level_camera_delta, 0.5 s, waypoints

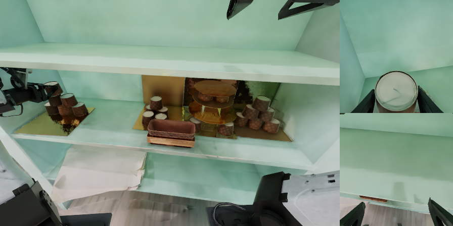R 154 -15 298, -3 55 83, 100 -2 4, 92. L -522 253 560, 28 11 95, 96 2 -28, 56. Camera 402, 1 56 83, 100 -2 0

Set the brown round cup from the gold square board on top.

R500500500500500500500 L503510511496496497499
